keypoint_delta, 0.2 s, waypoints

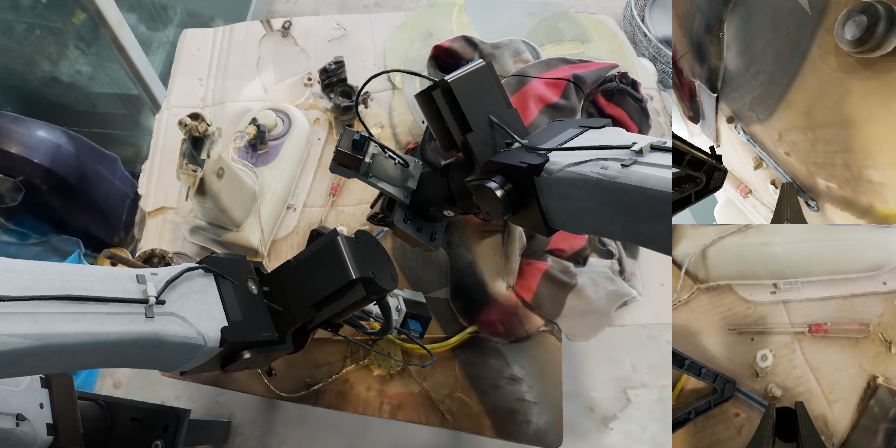R 10 520 238, -60 78 17, 33 5 94, 15. L -24 544 191, 29 76 58, -36 64 -68, 0. Camera 559, -7 92 40, 100 8 0

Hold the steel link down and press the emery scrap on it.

R501515498507504506503504493 L499502499498501498498502499
